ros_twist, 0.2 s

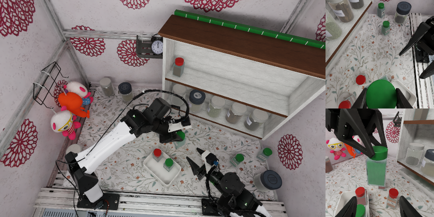R 172 -135 257, 74 67 -7, 67 -74 0, 58. L 239 -69 302, 5 -72 -69, -100 -7 -1, 41. Camera -91 -3 982, 57 2 -82, 5 -100 1

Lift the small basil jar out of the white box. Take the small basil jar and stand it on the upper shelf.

right_twist: {linear: {x: 0.000, y: 0.000, z: 0.000}, angular: {x: 0.00, y: -0.02, z: -0.01}}
right_gripper: {position: 0.057}
left_twist: {linear: {x: 0.003, y: -0.001, z: 0.004}, angular: {x: 0.02, y: 0.03, z: -0.01}}
left_gripper: {position: 0.028}
